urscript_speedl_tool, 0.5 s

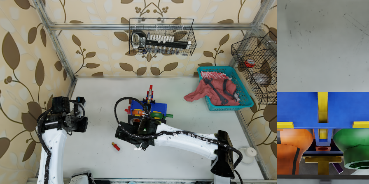R 26 682 362, 12 67 73, 99 1 -16, 8. L -274 680 364, 7 89 46, 99 0 -15, 27. Camera 893, -1 78 63, 100 2 0

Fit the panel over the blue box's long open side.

speedl(in_tool([0.030, -0.006, 0.027, 0.01, -0.02, -0.02]), a=5) # right
rq_move(255) # right
speedl(in_tool([0.000, 0.000, 0.000, 0.00, 0.00, 0.00]), a=5) # left
rq_move(179) # left
